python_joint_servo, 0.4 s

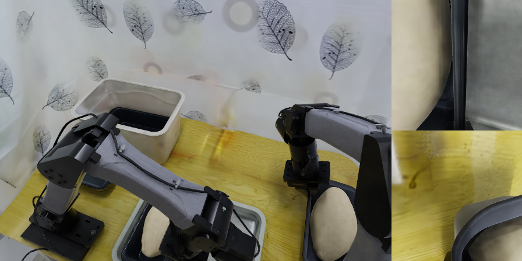R joints 26 101 74 -73 20 29, 269 -258 98, -2 -38 -93, -1 -93 38, 7. L joints -87 120 89 -77 0 -90, 20 14 53, 0 32 -95, 4 -95 -32, 8. Camera -179 -108 692, 66 25 -70, 35 -94 0
right.servo_j([0.448, 1.771, 1.286, -1.266, 0.349, 0.498])
right.gripper.move(0.007)
left.servo_j([-1.519, 2.092, 1.559, -1.351, 0.001, -1.562])
left.gripper.move(0.008)

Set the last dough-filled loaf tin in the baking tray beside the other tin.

right.servo_j([0.450, 1.771, 1.286, -1.266, 0.349, 0.502])
right.gripper.move(0.000)
left.servo_j([-1.519, 2.091, 1.553, -1.346, 0.001, -1.562])
left.gripper.move(0.024)
